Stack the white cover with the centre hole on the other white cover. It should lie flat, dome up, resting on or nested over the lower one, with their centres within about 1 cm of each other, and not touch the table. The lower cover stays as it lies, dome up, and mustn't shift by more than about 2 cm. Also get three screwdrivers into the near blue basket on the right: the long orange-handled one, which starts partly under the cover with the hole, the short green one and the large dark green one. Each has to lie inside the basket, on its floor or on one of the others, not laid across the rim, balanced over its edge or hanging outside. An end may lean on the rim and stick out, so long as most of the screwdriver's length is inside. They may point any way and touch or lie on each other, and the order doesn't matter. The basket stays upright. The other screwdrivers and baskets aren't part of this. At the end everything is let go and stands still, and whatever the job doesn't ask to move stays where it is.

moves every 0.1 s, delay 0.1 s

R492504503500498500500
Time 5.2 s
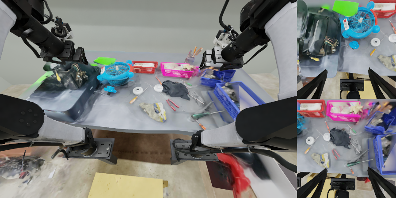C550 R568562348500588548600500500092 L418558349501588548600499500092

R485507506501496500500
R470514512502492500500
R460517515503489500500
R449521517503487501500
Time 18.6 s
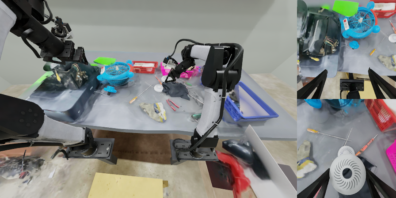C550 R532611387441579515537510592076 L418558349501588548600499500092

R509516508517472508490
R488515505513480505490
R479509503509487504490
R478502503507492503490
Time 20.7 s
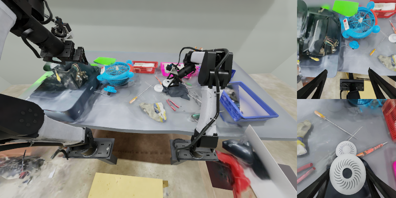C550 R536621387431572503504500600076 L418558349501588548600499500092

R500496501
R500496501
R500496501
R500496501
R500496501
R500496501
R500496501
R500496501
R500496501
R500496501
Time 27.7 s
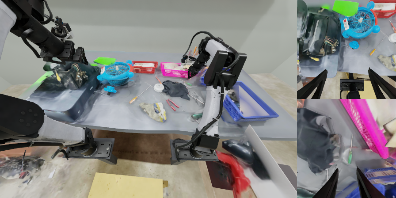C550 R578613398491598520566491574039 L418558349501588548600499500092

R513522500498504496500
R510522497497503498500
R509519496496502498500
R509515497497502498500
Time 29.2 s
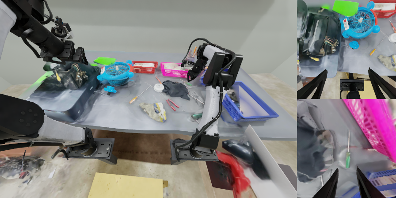C550 R581622400496598518569490571039 L418558349501588548600499500092

R505503499
R505503499
R505503499
R505503499
R505503499
R504503499
R504502499
R503502499
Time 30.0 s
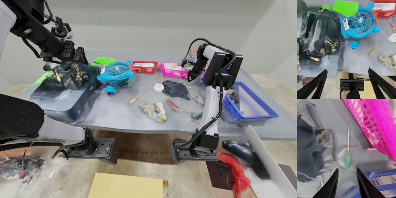C550 R582623400496598518570490571039 L418558349501588548600499500092

R502501500
R502502500
R502501500
hold
hold
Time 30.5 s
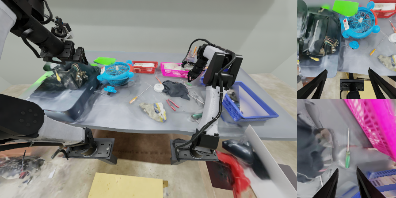C550 R582623399496598517570490571039 L418558349501588548600499500092

hold
R504508502500501499500
R505517503500502499500
R505524503
R503528498
R501524497
R500518497
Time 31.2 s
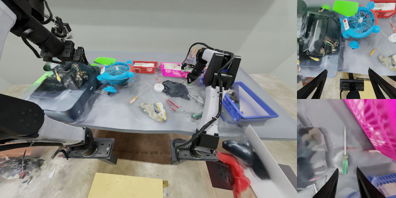C550 R584629401497598518571489570039 L418558349501588548600499500092

R500512498
R500510498
R500508498
R500506498
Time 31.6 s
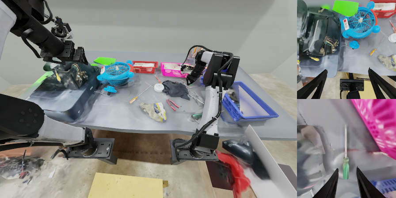C550 R584632401497598518571489570039 L418558349501588548600499500092

R500505498
R500505498
R500505498
R500505498
R500504498
R500504498
R500504499
R500504499
R500504499
R500504499
R500504499
R500504499
R500504499
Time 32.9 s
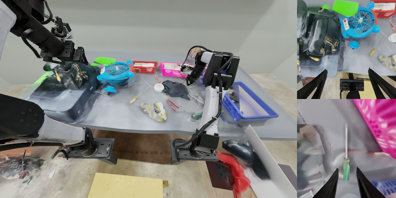C550 R584633400497598518571490570039 L418558349501588548600499500092

R500503498
R500502499
hold
hold
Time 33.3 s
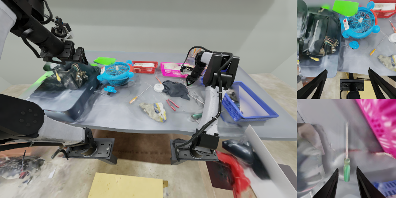C550 R584634400497598517571490570039 L418558349501588548600499500092

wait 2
R500500500500501500461
R500500500500501500461
R500500500500501500486
R500500500500500500489
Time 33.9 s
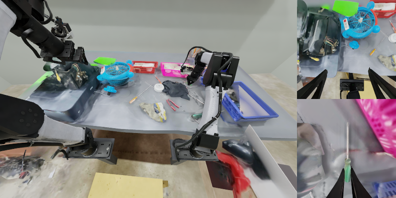C550 R584634400497599517571490569012 L418558349501588548600499500092

R500500500500500500489
R500500500500500500489
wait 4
R501489506504500499490
R503478513507500499490
R503458512508500499490
R503438512510500498490
R512424494507503499490
R520416477505507500490
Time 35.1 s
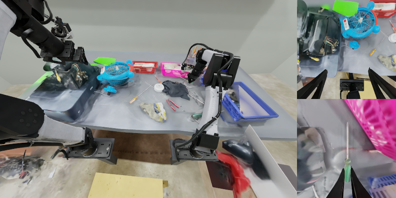C550 R584628400498598517572490569012 L418558349501588548600499500092

R537422464506512500490
R548431459508516499490
R551447449505518500490
R549463443502518502490
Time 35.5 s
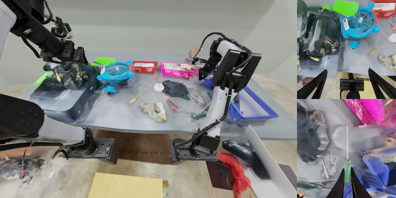C550 R597611388500599517581490558012 L418558349501588548600499500092

R546471442501517503490
R545471442501517503490
R544468444503517503490
R544467445504516503490
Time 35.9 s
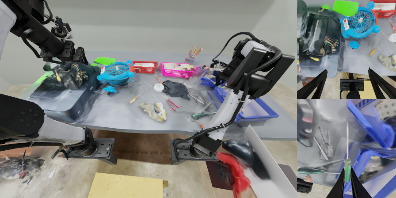C550 R616607368500599512593495538012 L418558349501588548600499500092

R543469445504515503490
R543471446504514502490
R538488457505511500490
R534502467506508498490
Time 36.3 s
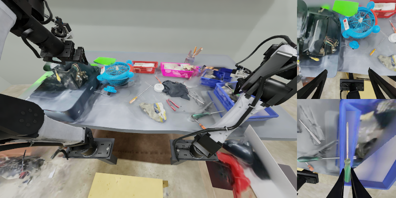C550 R632604347497600509599502515012 L418558349501588548600499500092

R517518482505503499490
R502527491504499500490
R495521500504497500490
R492513503504496500490
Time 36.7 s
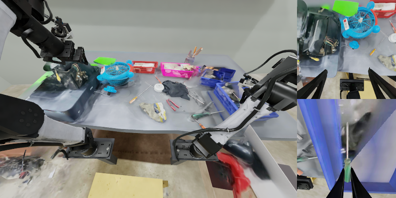C550 R640615339498599510600501506012 L418558349501588548600499500092

R495502504504496498490
R495499504504497498490
R495500504504497499490
R495501504503497500490
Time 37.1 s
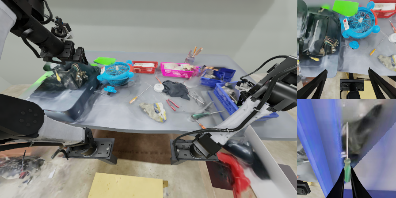C550 R639619339499599512600500507012 L418558349501588548600499500092

R495501504502497501490
R495501504502497501490
R495501504502497501490
R495501504502497501490
R495501504502497501490
R495501504502497501490
R495501504502497501490
R495501504502497501490
R495501504502497501519
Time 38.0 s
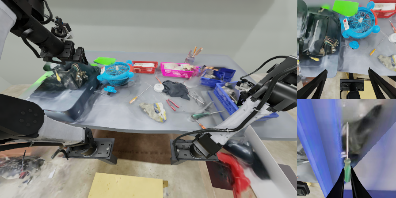C550 R639619339499599512600500507012 L418558349501588548600499500092

R495501504502497501519
R495500504502497501515
R498500504502497500500
R498499504502497499500
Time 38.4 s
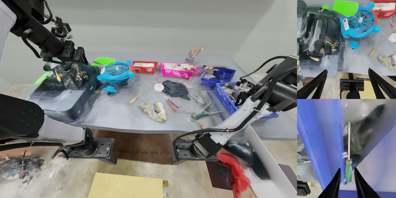C550 R638619339498599512600501507029 L418558349501588548600499500092

R498499504502497499500
R503490508503497497500
R509480511505497495500
R509460511505497495500
R507441511505497495500
